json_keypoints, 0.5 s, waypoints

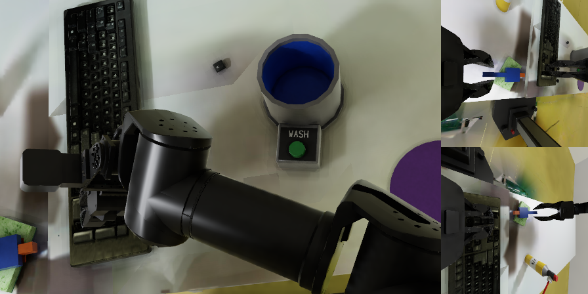R 323 165 41, -1 65 -76, 100 2 0, 15. L 272 409 13, 5 -57 -82, -100 -10 0, 36. Camera 117 -222 849, 31 18 -93, -9 -97 -22
{"right": {"points": [324.2, 87.5, 132.3, 305.2, 164.6, 40.6, 340.5, 165.4, 40.7]}, "left": {"points": [265.2, 478.0, 111.0, 244.1, 406.4, 13.0, 299.5, 411.8, 12.9]}}

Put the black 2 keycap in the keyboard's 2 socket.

{"right": {"points": [323.3, 86.3, 129.0, 306.4, 163.5, 37.4, 336.8, 164.2, 37.4]}, "left": {"points": [265.2, 477.9, 111.1, 244.1, 406.3, 13.1, 299.5, 411.7, 13.0]}}
